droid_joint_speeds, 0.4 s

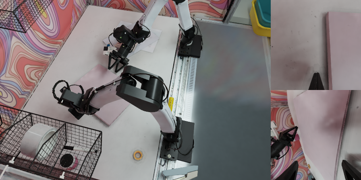R joints 33 115 54 24 -28 73, 362 25 50, 34 78 -52, -24 -46 -85, 77. L joints 2 113 66 -12 15 22, 460 276 33, 52 -24 -82, -41 -91 1, 0. Camera 101 560 810, 13 -49 -86, -97 -25 0

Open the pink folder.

[0.01, 0.08, 0.00, 0.09, 0.00, 0.00, 0.21, -0.02, 0.05, -0.05, 0.09, -0.01, -0.01, 1.00]
